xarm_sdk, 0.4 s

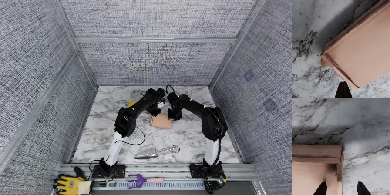R 345 -127 47, 0 8 -100, -13 -99 -8, 42. L 360 17 81, 1 -4 -100, -73 -69 2, 0. Camera -124 72 881, 64 0 -77, 0 -100 0
right.set_servo_cartesian([344.6, -127.4, 47.3, -175.3, 0.6, -7.7])
right.set_gripper_position(380)
left.set_servo_cartesian([360.3, 17.3, 81.2, 178.8, -2.3, -46.5])
left.set_gripper_position(0)

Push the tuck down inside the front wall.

right.set_servo_cartesian([344.7, -127.2, 47.3, -175.3, 0.5, -7.7])
right.set_gripper_position(383)
left.set_servo_cartesian([358.3, 21.9, 63.9, 179.5, 1.3, -48.2])
